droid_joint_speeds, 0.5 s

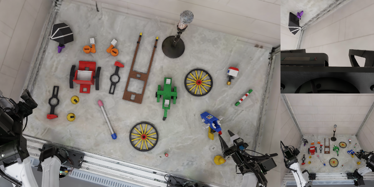R joints -49 94 42 -32 -67 -84, 282 -394 94, 72 57 -40, -63 78 -2, 44. L joints 37 46 53 -44 1 -10, 217 465 267, 65 47 -60, -66 74 -14, 90. Camera 236 -15 1139, 13 3 -99, 24 -97 0

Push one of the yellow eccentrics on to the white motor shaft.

[0.77, -0.23, 0.58, -0.33, 1.05, 0.96, 0.45, 0.00, 0.00, 0.00, 0.00, 0.00, 0.00, 0.00]
